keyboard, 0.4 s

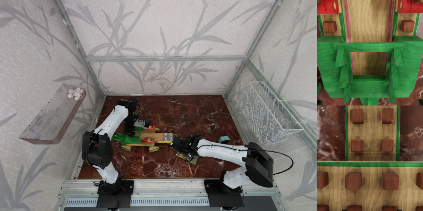R 184 815 294, 17 93 31, 86 1 -50, 45. L -173 743 417, 0 100 0, -4 0 -100, 87. Camera 886, -1 77 64, 100 1 0

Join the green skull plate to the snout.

R> d7 f22 s17 k5 l1 x45
